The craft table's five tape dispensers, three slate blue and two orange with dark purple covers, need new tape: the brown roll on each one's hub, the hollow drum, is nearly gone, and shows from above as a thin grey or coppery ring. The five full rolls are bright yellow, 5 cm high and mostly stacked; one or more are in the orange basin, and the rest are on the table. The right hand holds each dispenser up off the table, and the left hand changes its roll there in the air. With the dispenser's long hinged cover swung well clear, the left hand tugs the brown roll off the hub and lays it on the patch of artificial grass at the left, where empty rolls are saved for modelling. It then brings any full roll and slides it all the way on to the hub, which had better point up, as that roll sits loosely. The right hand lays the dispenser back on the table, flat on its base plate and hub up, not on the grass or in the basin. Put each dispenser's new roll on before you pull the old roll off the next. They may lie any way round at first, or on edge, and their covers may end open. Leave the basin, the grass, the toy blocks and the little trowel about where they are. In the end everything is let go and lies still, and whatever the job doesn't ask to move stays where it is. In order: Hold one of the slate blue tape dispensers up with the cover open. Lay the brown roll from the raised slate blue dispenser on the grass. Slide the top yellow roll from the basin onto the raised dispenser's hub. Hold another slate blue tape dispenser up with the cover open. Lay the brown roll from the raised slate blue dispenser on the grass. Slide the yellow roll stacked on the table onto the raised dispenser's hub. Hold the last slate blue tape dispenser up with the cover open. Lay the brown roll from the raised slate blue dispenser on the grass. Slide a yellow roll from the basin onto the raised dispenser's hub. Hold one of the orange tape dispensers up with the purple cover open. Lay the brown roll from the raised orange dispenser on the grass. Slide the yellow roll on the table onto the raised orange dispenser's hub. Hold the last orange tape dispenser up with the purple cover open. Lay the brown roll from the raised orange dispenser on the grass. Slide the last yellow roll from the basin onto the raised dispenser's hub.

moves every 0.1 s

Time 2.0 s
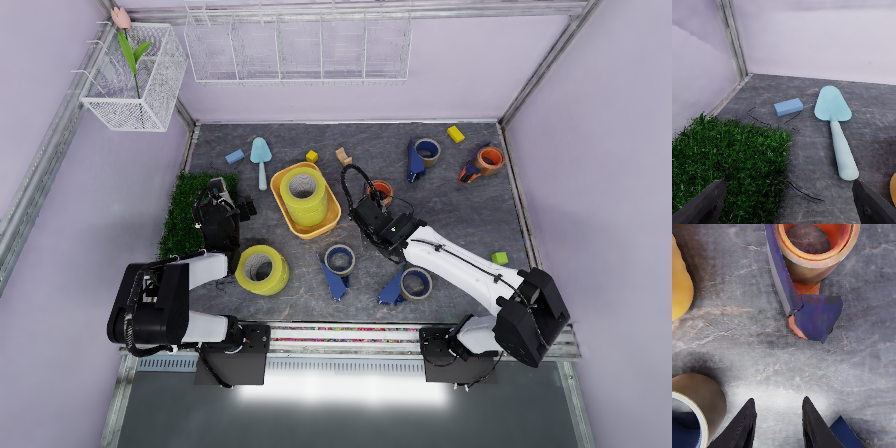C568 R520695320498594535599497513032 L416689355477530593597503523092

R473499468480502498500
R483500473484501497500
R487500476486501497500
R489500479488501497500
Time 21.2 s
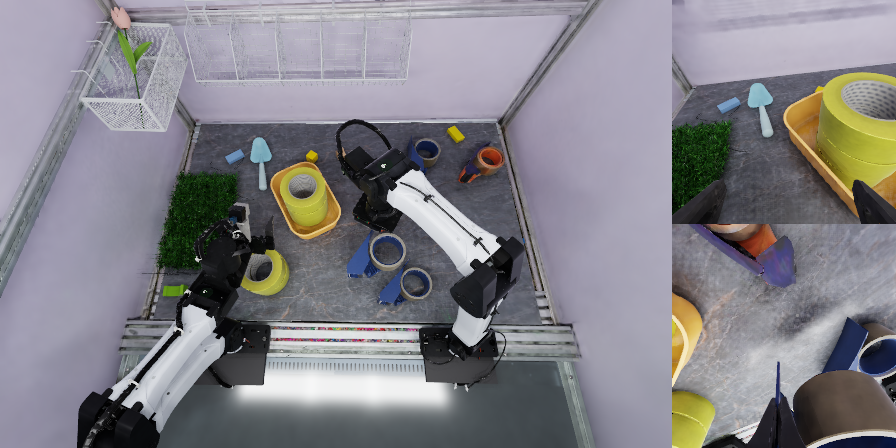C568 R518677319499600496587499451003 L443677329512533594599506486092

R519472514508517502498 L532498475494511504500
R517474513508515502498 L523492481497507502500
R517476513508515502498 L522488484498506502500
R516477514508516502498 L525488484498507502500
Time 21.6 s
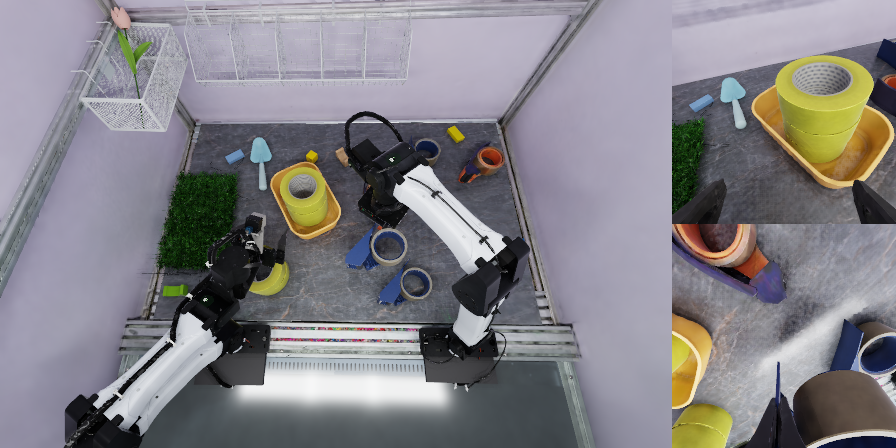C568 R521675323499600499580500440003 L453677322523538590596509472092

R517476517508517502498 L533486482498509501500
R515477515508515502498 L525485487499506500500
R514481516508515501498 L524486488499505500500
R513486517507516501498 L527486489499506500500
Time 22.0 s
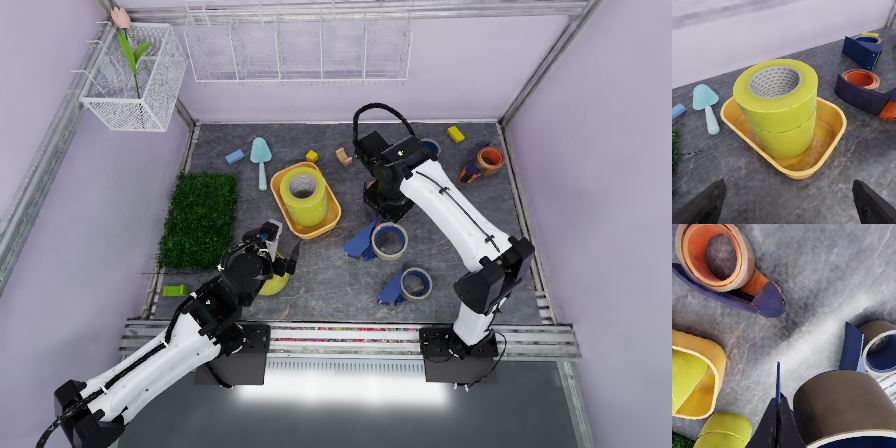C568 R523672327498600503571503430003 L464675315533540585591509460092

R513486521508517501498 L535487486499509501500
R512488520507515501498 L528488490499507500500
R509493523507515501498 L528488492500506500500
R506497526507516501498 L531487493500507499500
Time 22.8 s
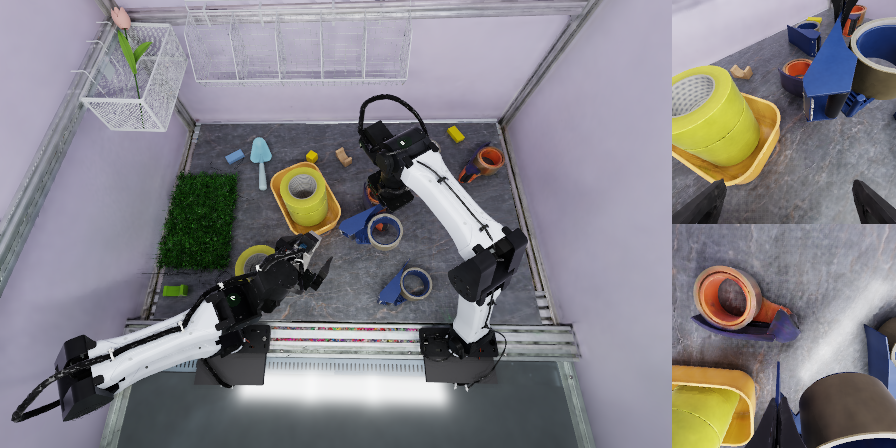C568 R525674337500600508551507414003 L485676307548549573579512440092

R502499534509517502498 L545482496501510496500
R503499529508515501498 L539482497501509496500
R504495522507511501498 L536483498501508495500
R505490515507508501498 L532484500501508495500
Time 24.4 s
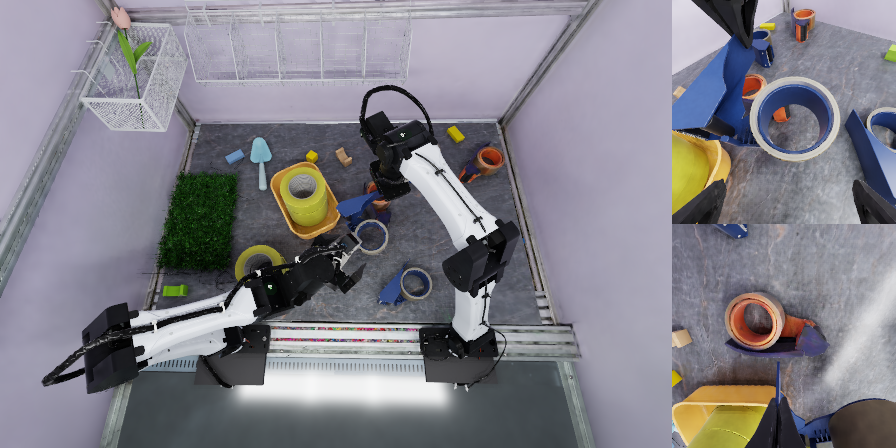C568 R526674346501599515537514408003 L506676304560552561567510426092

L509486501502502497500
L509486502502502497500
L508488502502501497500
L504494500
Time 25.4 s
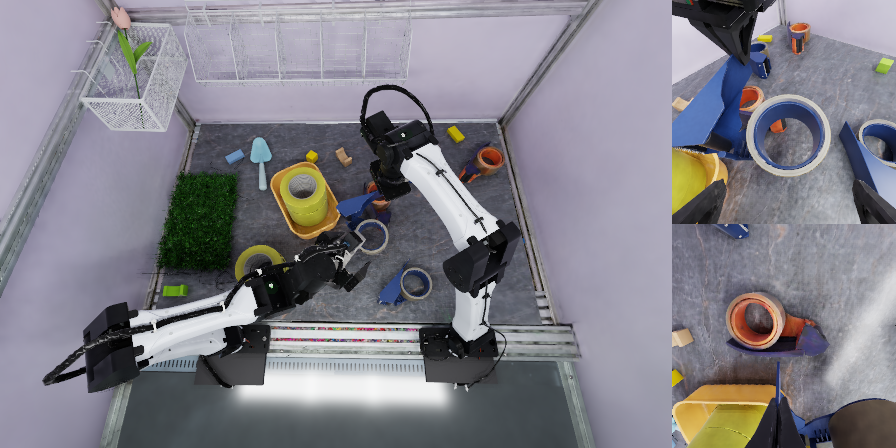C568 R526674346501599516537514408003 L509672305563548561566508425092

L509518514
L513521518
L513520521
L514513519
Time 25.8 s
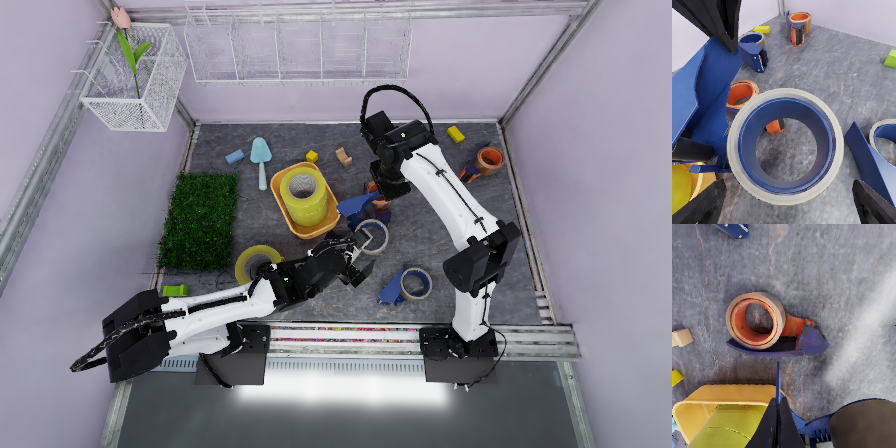C568 R526674346501599516537514408003 L513681309562551560566508425092

L514503518
L511494513501500496500
L509494512501500497500
L507497511
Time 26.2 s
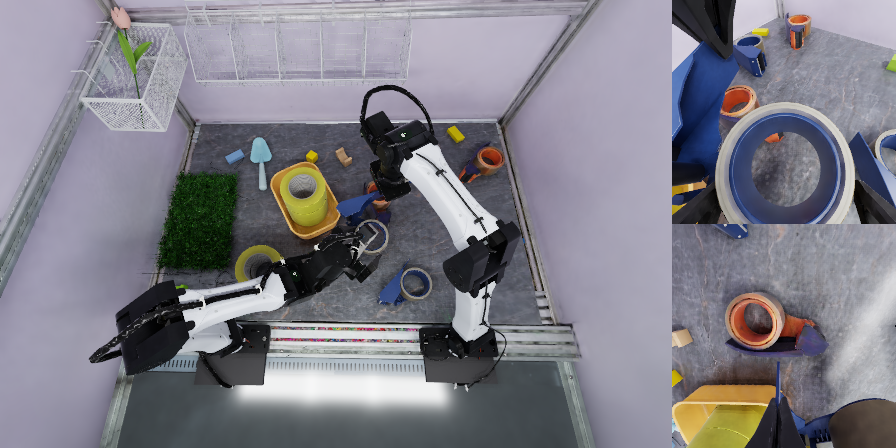C568 R526674346501599515537514408003 L517681312563549560566507425092

L506501511
L505504511
L505502510
L505501511
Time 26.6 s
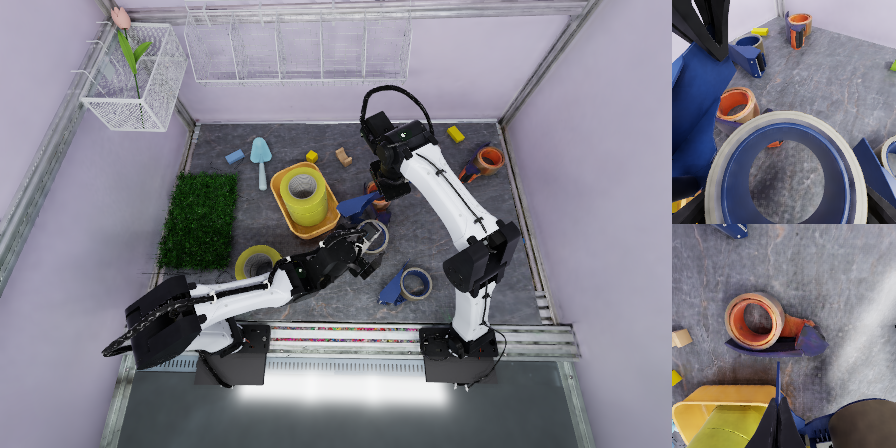C568 R526674346501599515537514408003 L519683314563549560566507425092

L504500510
L502500508
L500499506
L499499505
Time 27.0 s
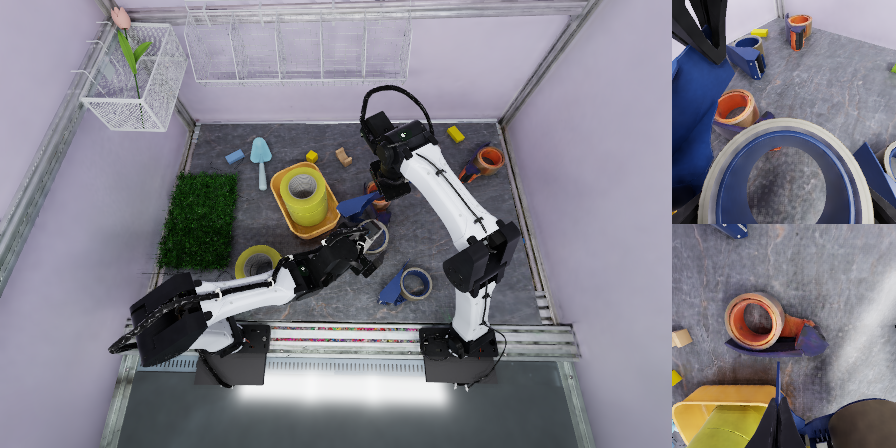C568 R526674346501599515537514408003 L520683315563549560566507425092

L499499505
L499499505
L499499504
L500499503
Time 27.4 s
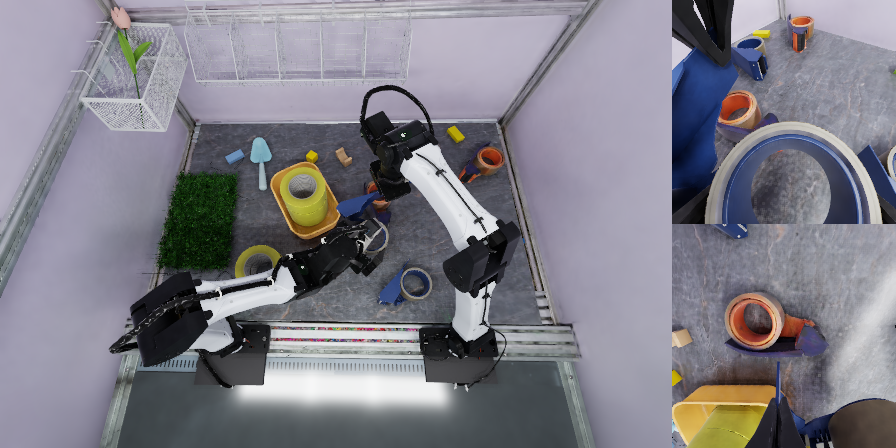C568 R526674346501599515537514408003 L520683316563549560566507425092

hold
hold
hold
hold
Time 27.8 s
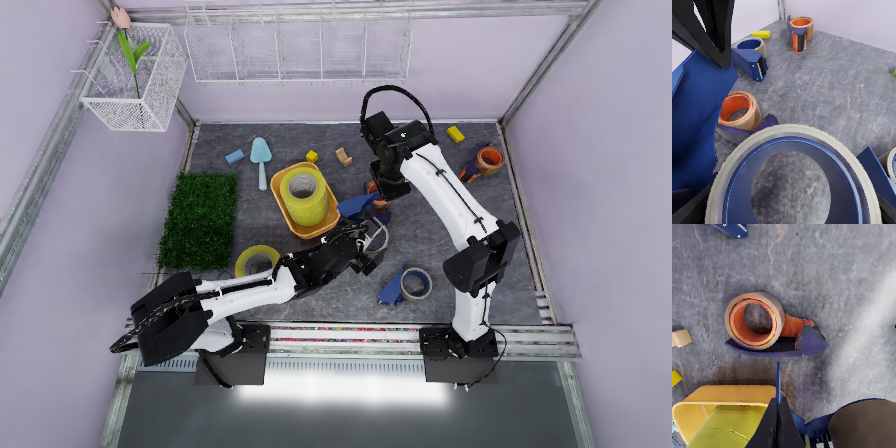C568 R526674346501599515537514408003 L520683316563548560566507425092

L499501500500500500460
L499501500500500500460
L499501500500499500460
L499501500500499500460
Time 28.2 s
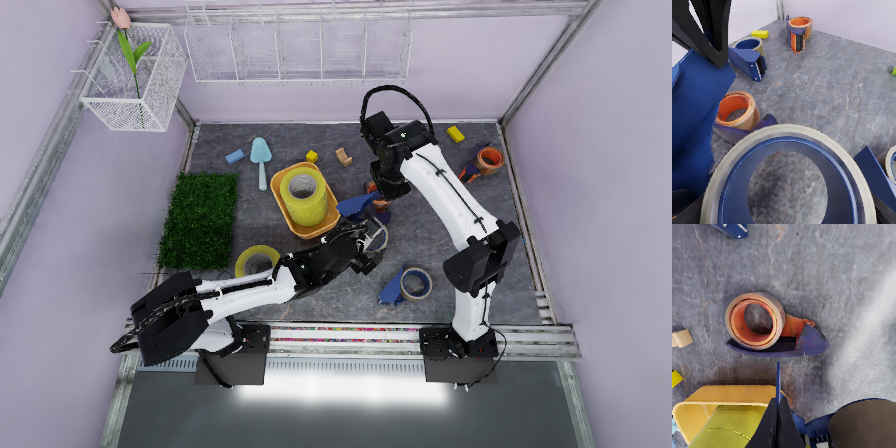C568 R526674346501599516536514408003 L520683316564549560566506425087

L499501501500499500460
L500496501
L501492502
L501481501
L500469500
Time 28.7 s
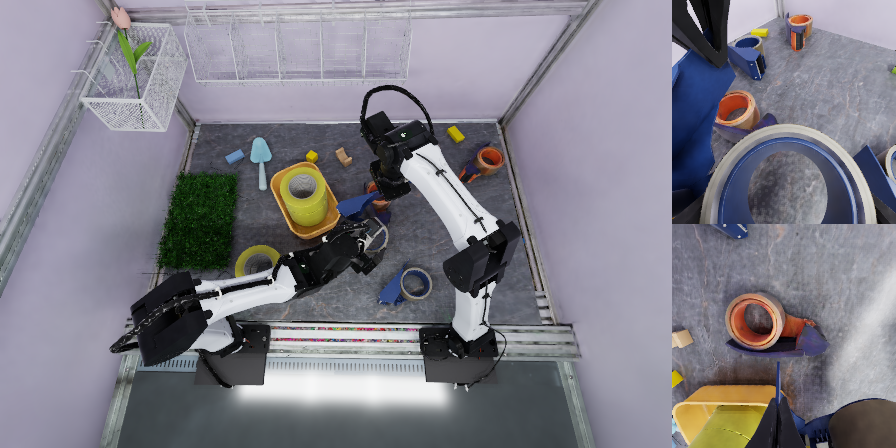C568 R526674346501599515536514408003 L520682316563550559565507425087

L500458498
L499447497502499497490
L500437496504499495490
R504502502 L501429497505499493490
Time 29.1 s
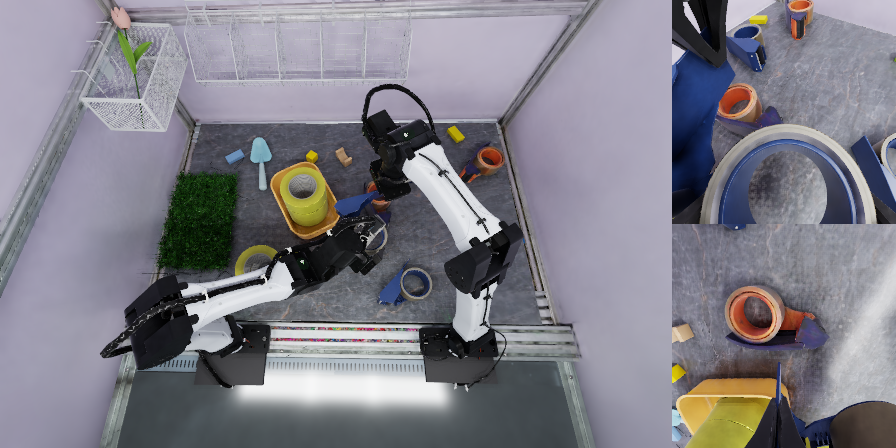C568 R525673345497599514535515408003 L518679314559558557565509424087

R505504504501499496498 L503433500506499490490
R506505505501499495498 L504438503508498488490
R503505503 L502454502507498490490
R498506499 L498481499503498496490
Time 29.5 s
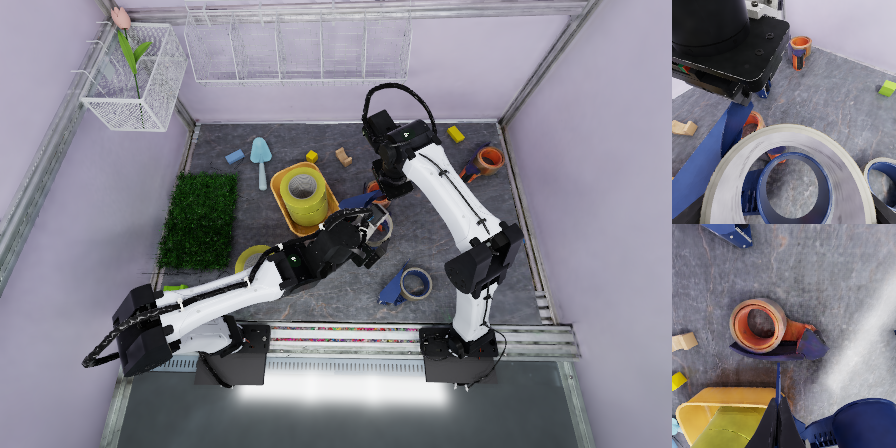C568 R527673347503598517537515408003 L520664316563549560566507425087

R495505498498500502498 L498493498
R495503498498500503498 L498494498
R495501498499501503498 L499494497
R495500499499501503498 L499494497
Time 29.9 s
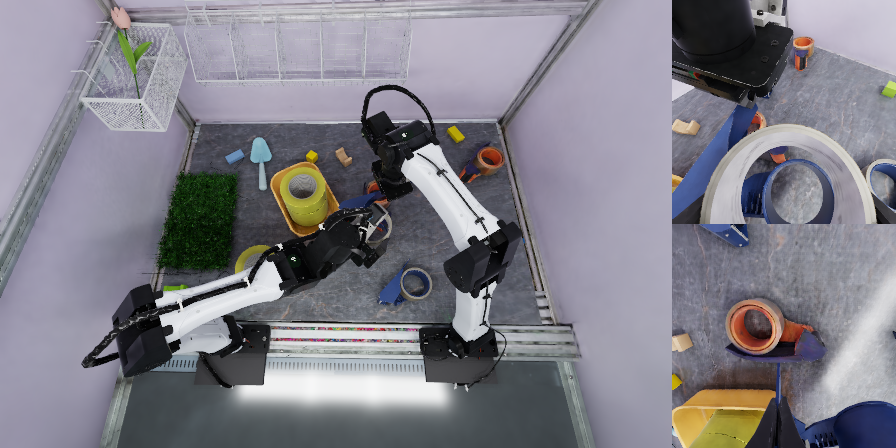C568 R527674346503599516537514408003 L520664316562549561567507426087

R495500499499500503498 L500495497
R497499500 L500496498
R498499500
hold
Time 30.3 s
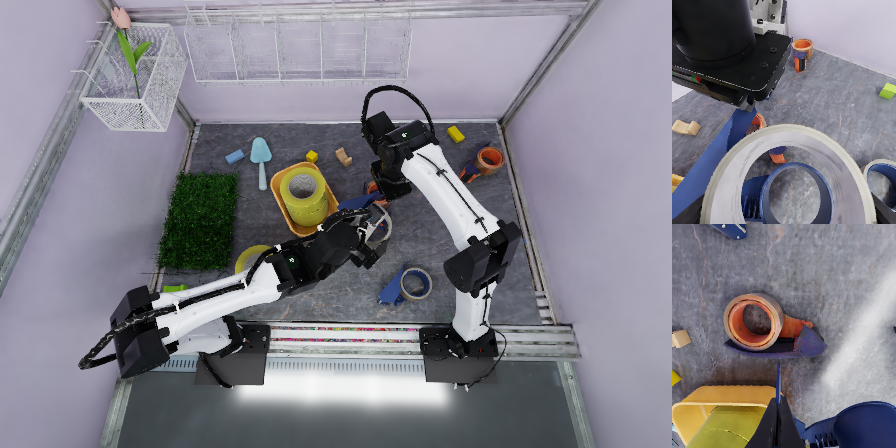C568 R526674346501599515537513408003 L519663315563548561567507426087

hold
hold
hold
L489499491500499500490
L477499482499497500490
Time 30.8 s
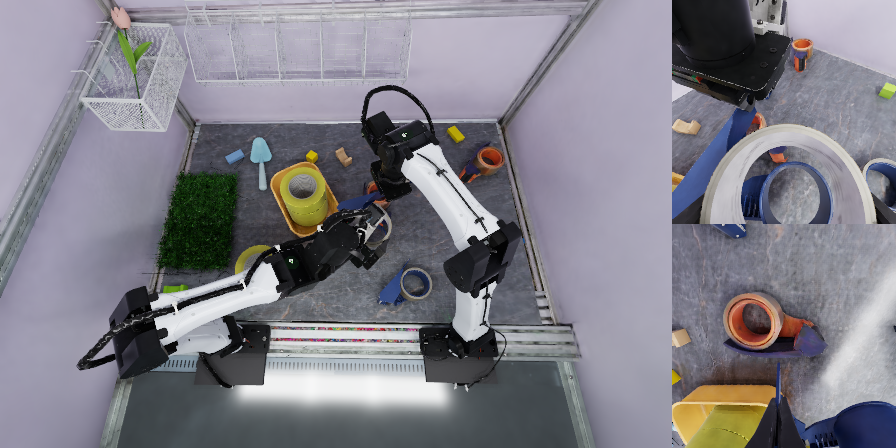C568 R526674346501599515537513408003 L518662314563548561567507426087

L466501474499495500490
L469509480498495502490
L467518483497494504490
L463524485496493505490
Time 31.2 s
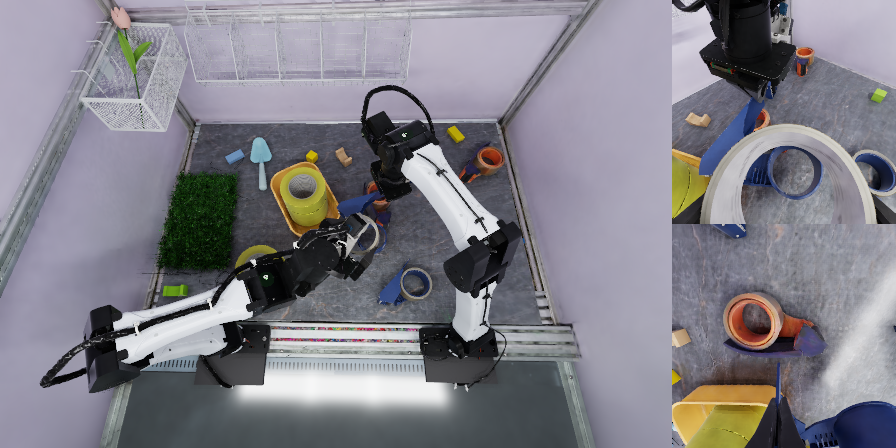C568 R526674346501599515537513408003 L510657307563545564570504429087

L456526480496492506490
L465521485496493505490
L464519488496492504490
L461523490496491505490
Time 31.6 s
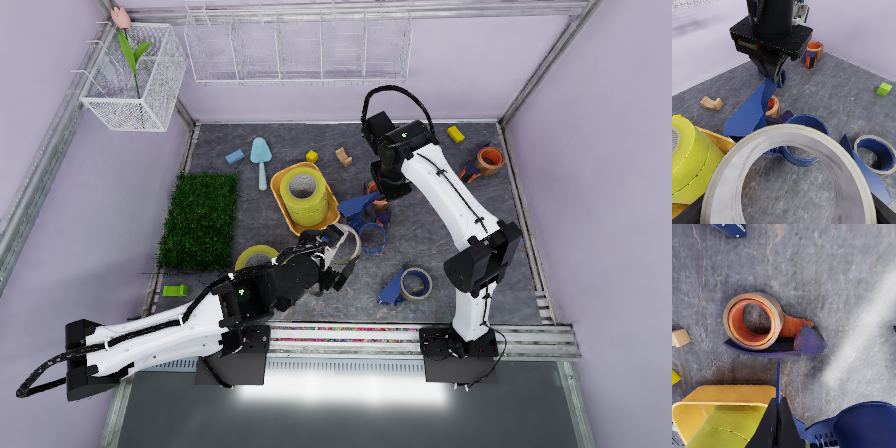C568 R526674346501599515537513408003 L499658302559545567574502433087

L453527487496491506490
L463524490496492506490
L462524492496492506490
L460527493495491507490
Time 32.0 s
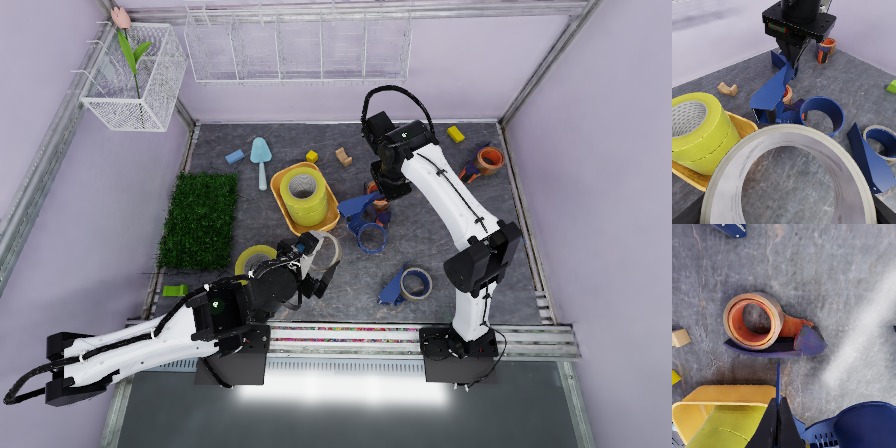C568 R526674346501599515537513408003 L488659299555545570579500438087

L452529491495490508490
L462526494496492507490
L461527495496492508490
L458530496495491508490
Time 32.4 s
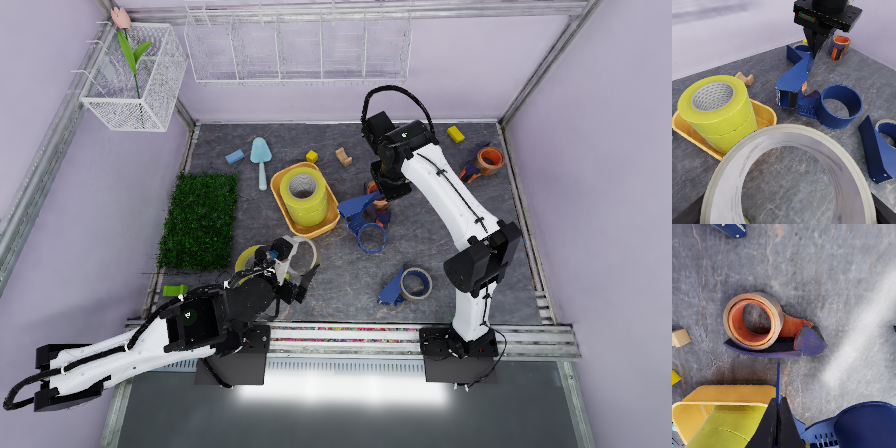C568 R526674346501599515537513408003 L476659297551546573583498444087

L452531496495490509490
L461528498495491508490
L460527500495491508490
L458530502494490509490
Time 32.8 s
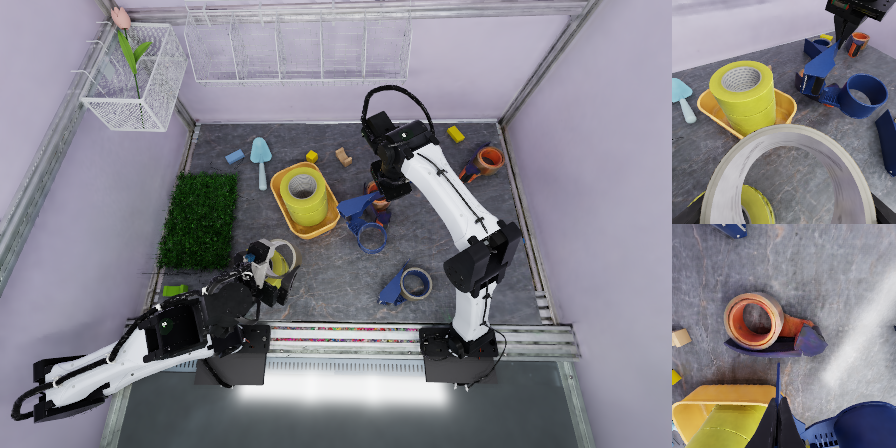C568 R526674346501599515537514408003 L464661296544546577587497452087

L452531501494490508490
L466528498494494508490
L469530498493497509490
L469531500492498509490
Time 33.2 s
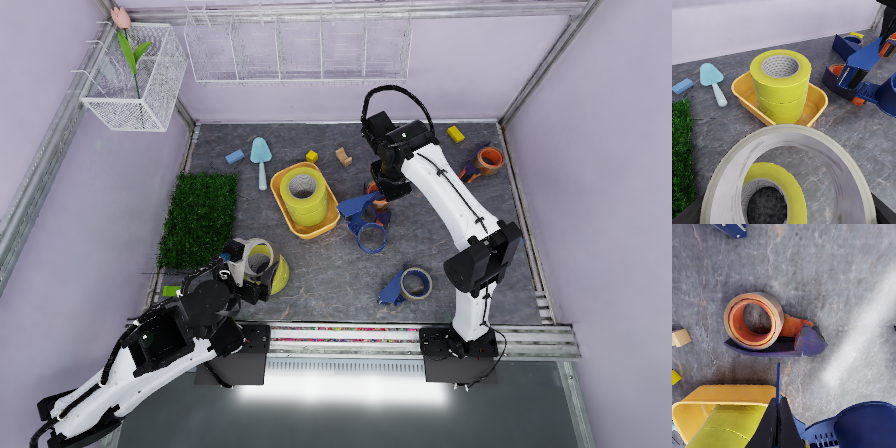C568 R526674346501599515537514408003 L450664298533548582593497464087

L460531503492496507490
L477527498493502506490
L487527499492508504490
L492527501492512503490
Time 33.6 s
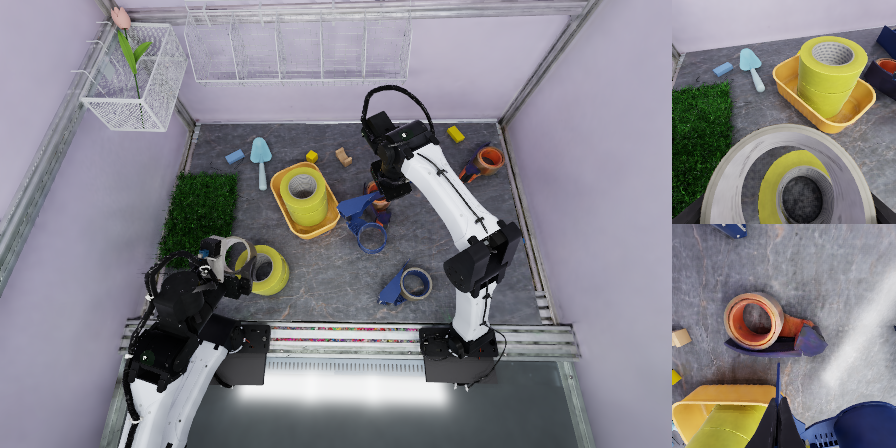C568 R526674346501599515537514408003 L435667301517551584598501480087

L478526507493505501490
L493523505494510500490
L498522509495514498490
L493521513496511497490
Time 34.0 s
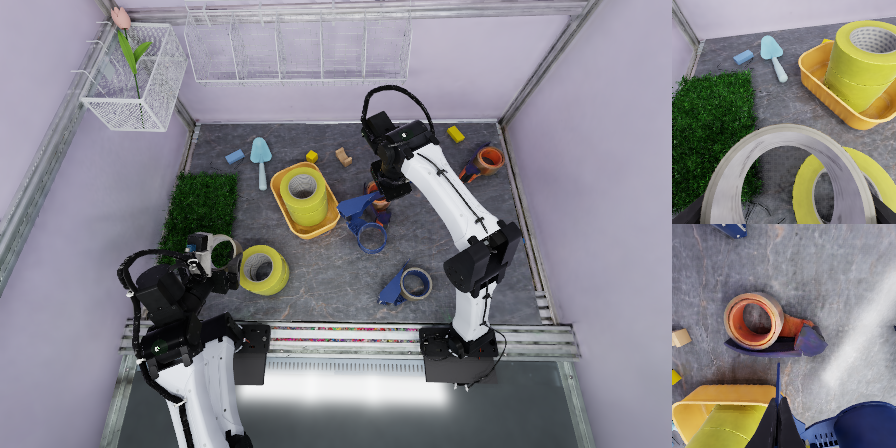C568 R526674346501599515537514408003 L425671303511556582599502485087

L477522518496504497490
L484518516498504498490
L484515519500503499490
L479514522502501499490
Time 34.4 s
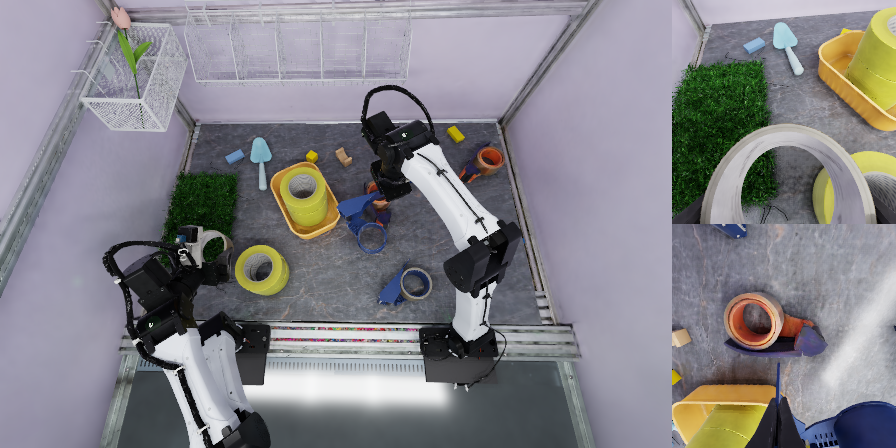C568 R526674346501599515537514408003 L418675308509559580599501488087

L471517526500498498490
L476516520
L477514522501498499490
L474513525502496501490
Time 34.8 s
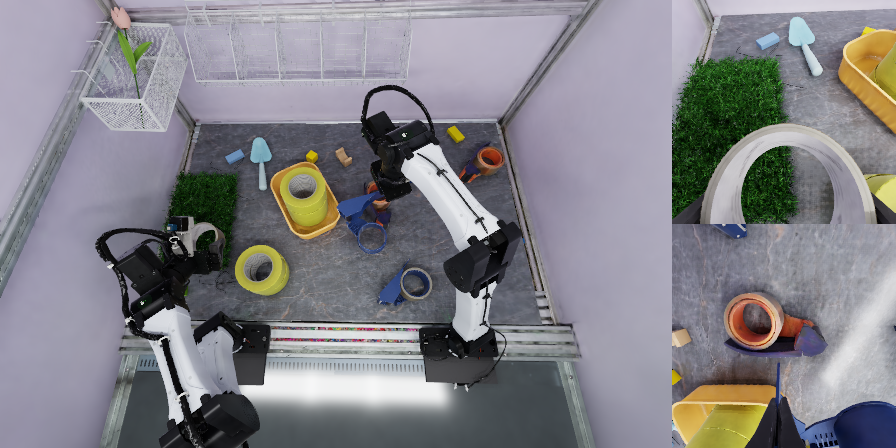C568 R526674346501599515537514408003 L410679315507561579600499492087

L468516529501494500490
L474516522500494499490
L474514524500494500490
L472510527501493501490
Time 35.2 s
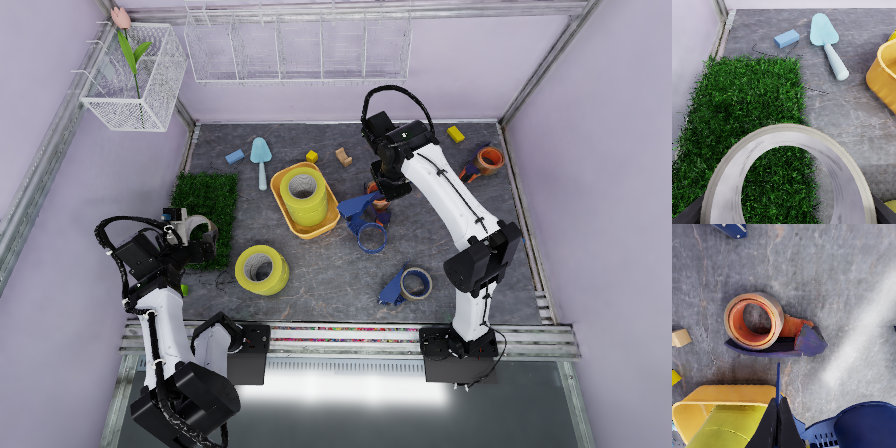C568 R526674346501599515537514408003 L401684322502563578600499499087

L468512533501492501490
L474507527501494501490
L475505529502494501490
L473502533503494502490
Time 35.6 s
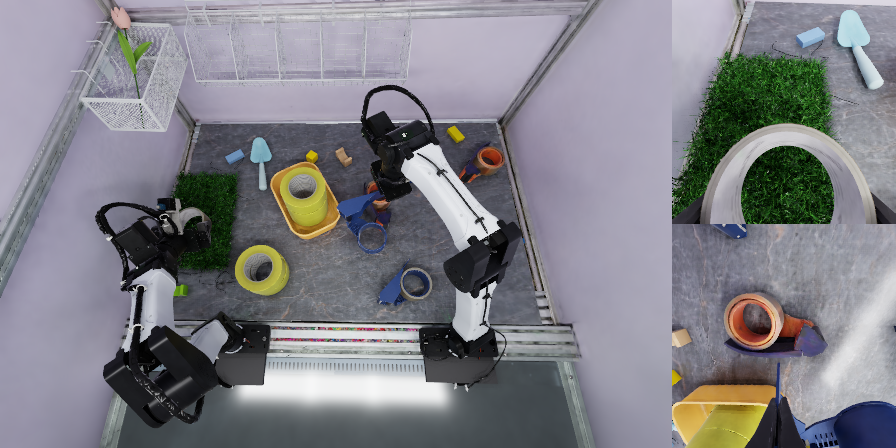C568 R526674346501599515537514408003 L394688331496564576600499506087

L471508538502493501490
L477509528501494500490
L479508529501494501490
L479508533501494501490
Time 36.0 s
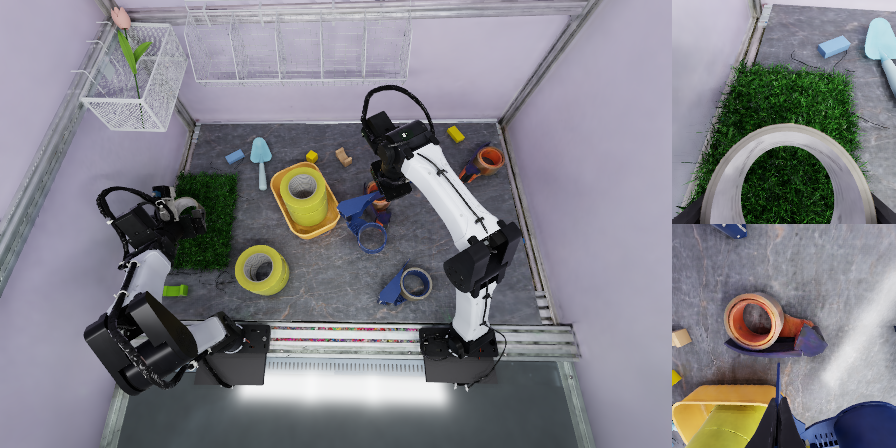C568 R526674346501599515537514408003 L387690340491565576599499512087

L477512540501493500490
L481512530501494500490
L483513529500494500490
L485513533500495500490
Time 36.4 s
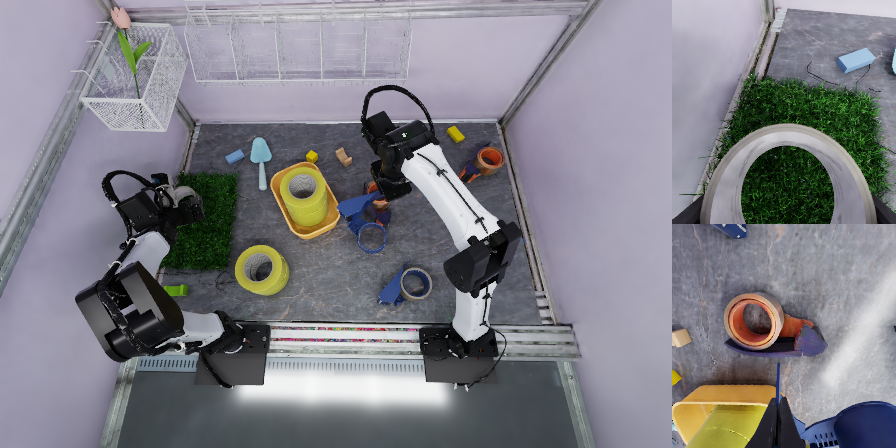C568 R526674346501599515537514408003 L382693351486565575598500518087

L484516541500495499490
L488516530500496499490
L489521527500496499490
L490527528
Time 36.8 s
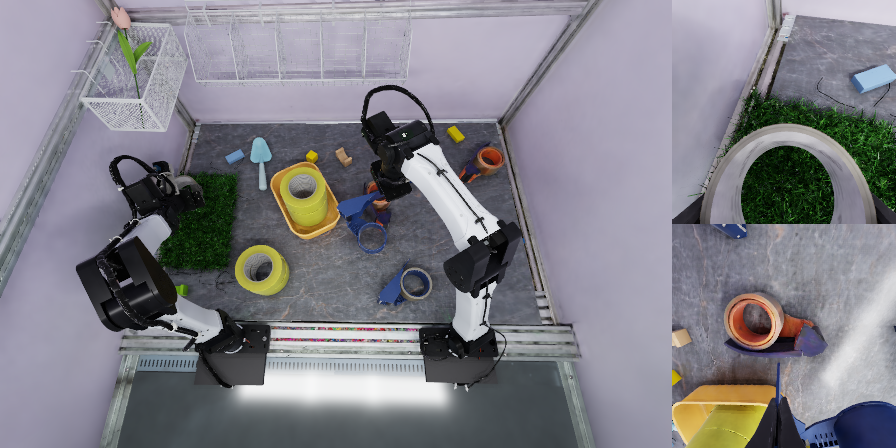C568 R526674346501599515537514408003 L378696361483565574598500522087

L489532535
L492528526
L493523521
L494520519
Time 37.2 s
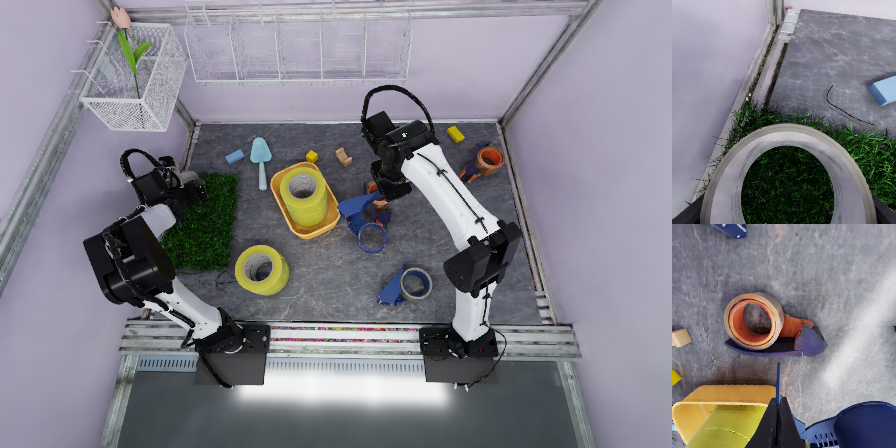C568 R526674346501599515537514408003 L376702370483566574597500523087

L495517515
L499516508
L501514501
L501512501
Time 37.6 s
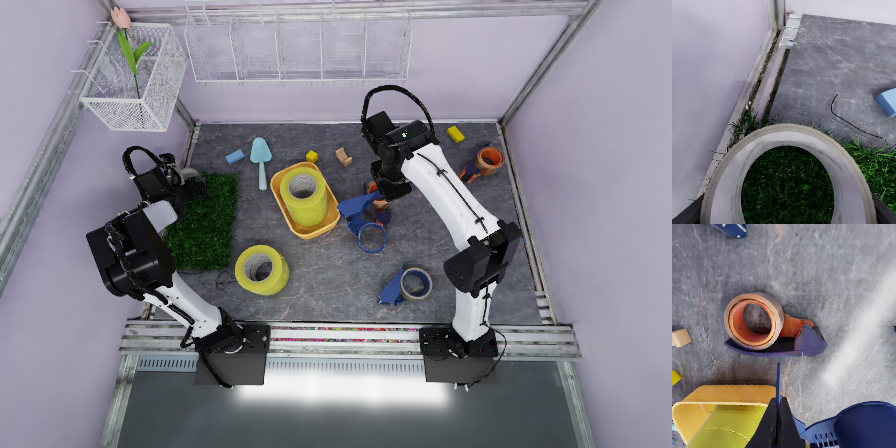C568 R526674346501599515537514408003 L375704373482565574597501523087

L501513500
L501513500
L501512499499500499514
L502509499499500499506
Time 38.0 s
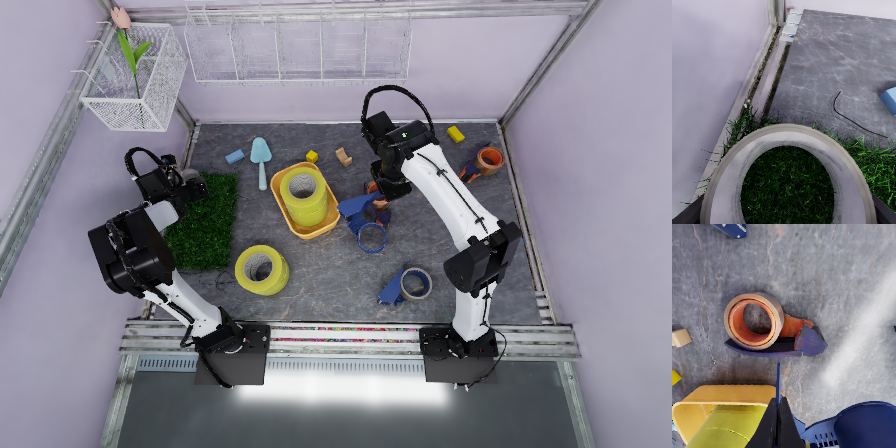C568 R526674346501599515537514408003 L375706373482565574597500523089

L502505499499500499505
L502504498
L502505497
L502505497
L505498485
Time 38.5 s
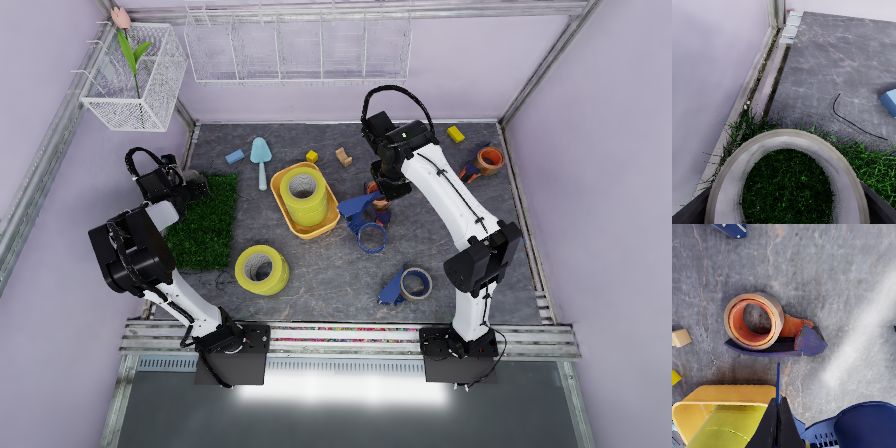C568 R526674346501599515537514408003 L375706373482564574597500523091

L508491474
L509485466
L506477476
L504464474503501501500
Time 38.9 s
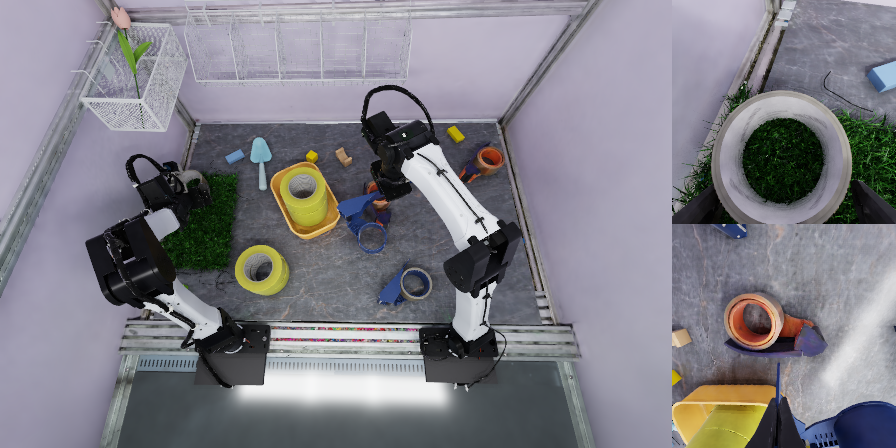C568 R526674346501599515537514408003 L378704366483566573597499523091

L506460465
L506469467
L504479479
L502493490
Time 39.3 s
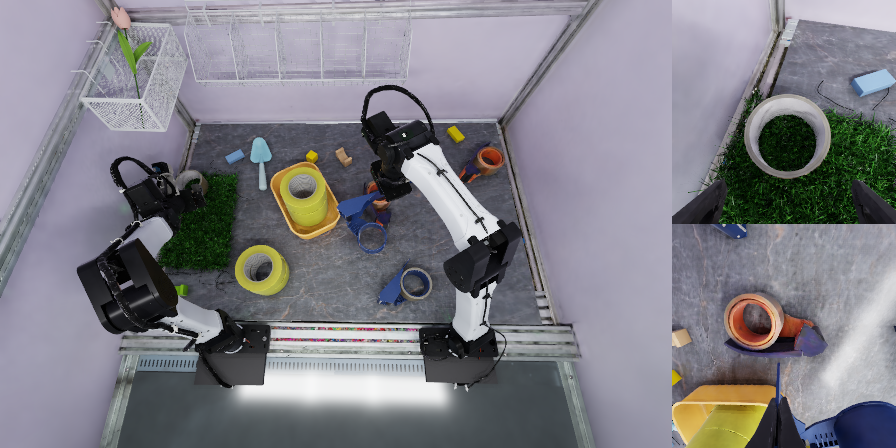C568 R526674346501599515537514408003 L379695359482564575597499524091

L502503491497501499500
L501501492
L501500493
L501499494
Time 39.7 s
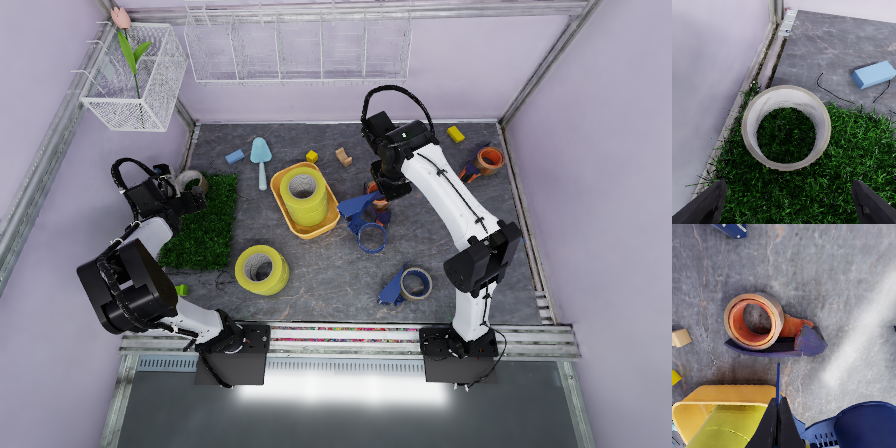C568 R526674346501599515537514408003 L379696358483566573597499523091

L500497496
L500494499
L499494500
L500496501
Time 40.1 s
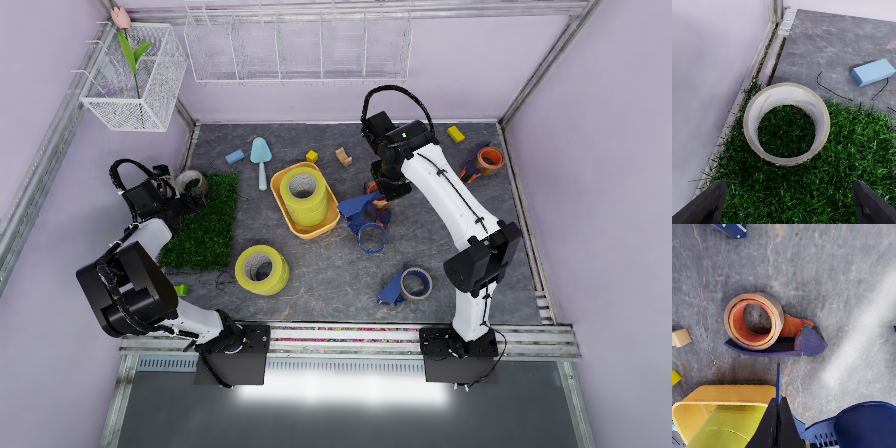C568 R526674346501599515537514408003 L379695357483566573597499523091

hold
hold
hold
L508497489499501500460
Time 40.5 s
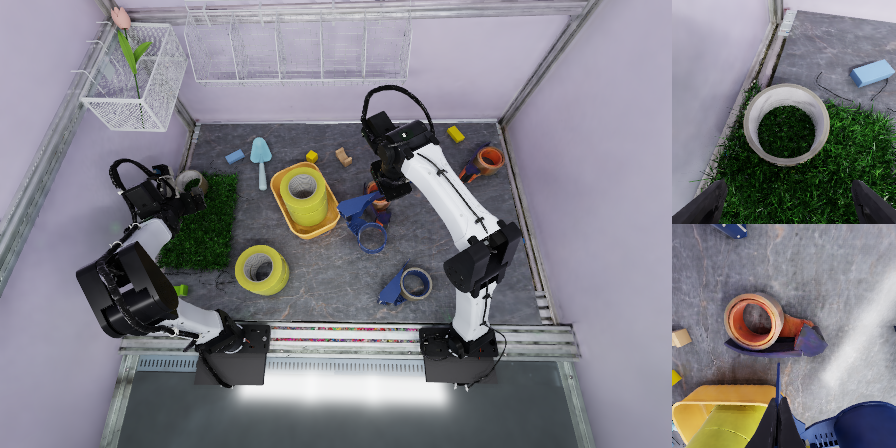C568 R526674346501599515537514408003 L380695357483566573597499523082

L517494476497501500460
L525492466496501500472
L518494476497501500494
L520497478495501499500
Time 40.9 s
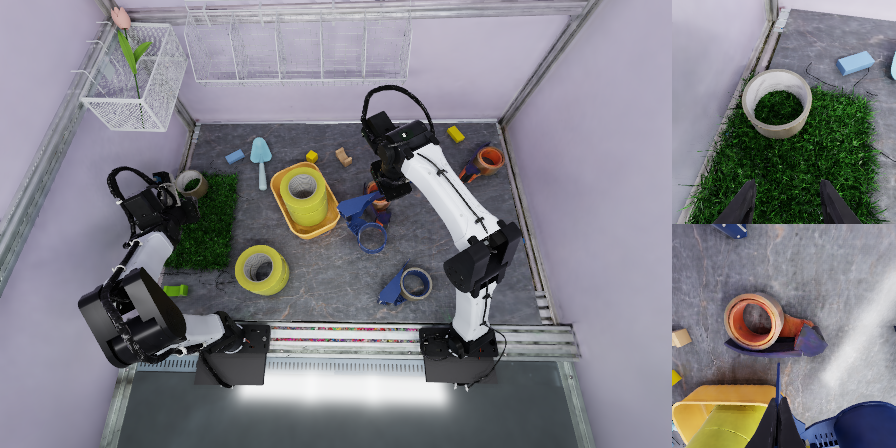C568 R526674346501599515537514408003 L384691348484566573598500522046

L524500476493501498500
L533499469491501498500
L524499477493501499500
L525500479492500499500
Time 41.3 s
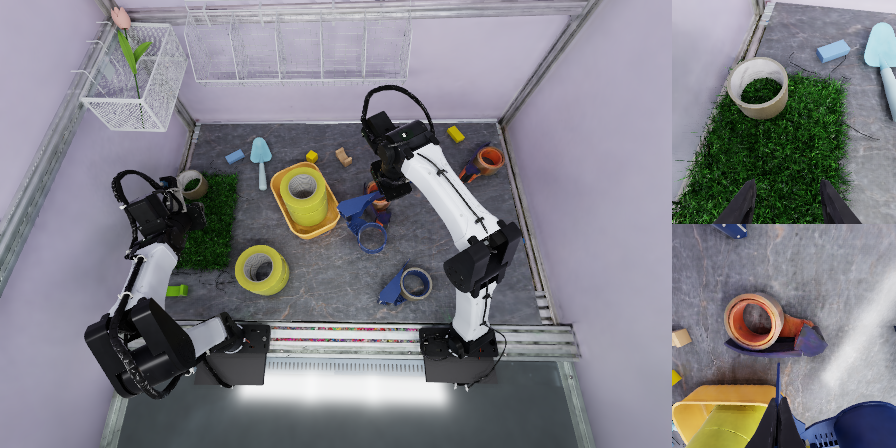C568 R526674346501599515537514408003 L393687342486568572598501519046

L528503477490499498500
L537501474489500497500
L526500479491499498500
L525501481490498498500
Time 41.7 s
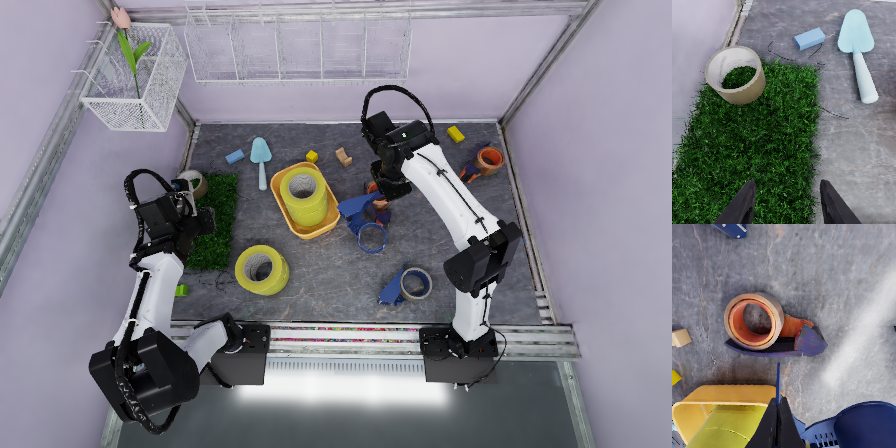C568 R526674346501599515537514408003 L403684336489572568599500515046

L528502482488497498500
L537495483488498498500
L524491489493497499500
L521487493494496500500
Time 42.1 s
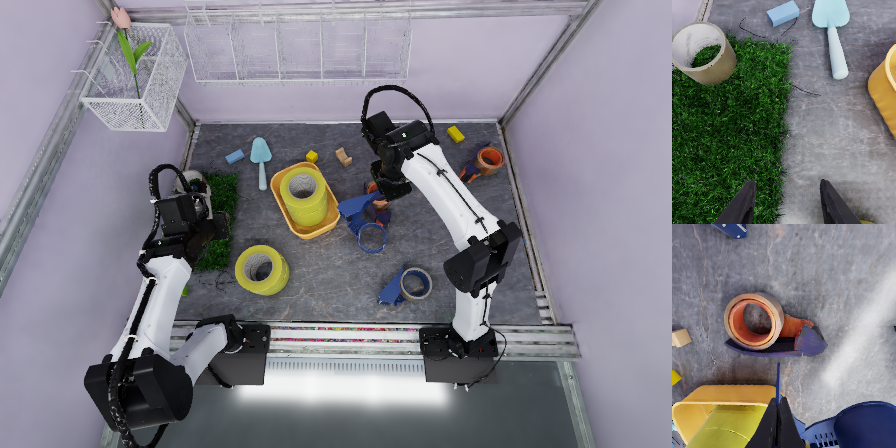C568 R526674346501599515537514408003 L414684331493579562599500512046

L524488495492495500500
L534485497491497500500
L523487499493496500500
L520492501492495500500
